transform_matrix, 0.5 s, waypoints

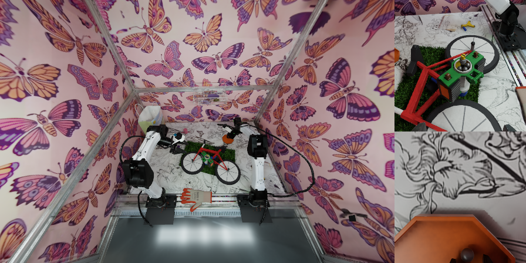R 534 -238 19, 27 29 -92, 74 -67 0, 19. L 257 134 272, -12 -91 -41, -99 13 0, 59. Camera -116 49 883, 64 1 -77, 0 -100 -2
right matrix: 0.617 0.741 0.266 0.534 0.680 -0.672 0.294 -0.238 0.396 -0.001 -0.918 0.019; gripper: 0.019
left matrix: -0.051 -0.992 -0.119 0.257 -0.402 0.129 -0.906 0.134 0.914 0.002 -0.405 0.272; gripper: 0.059

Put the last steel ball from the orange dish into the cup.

right matrix: 0.617 0.737 0.277 0.536 0.674 -0.676 0.298 -0.232 0.406 0.003 -0.914 0.017; gripper: 0.020
left matrix: -0.051 -0.992 -0.119 0.257 -0.402 0.129 -0.907 0.134 0.914 0.002 -0.405 0.272
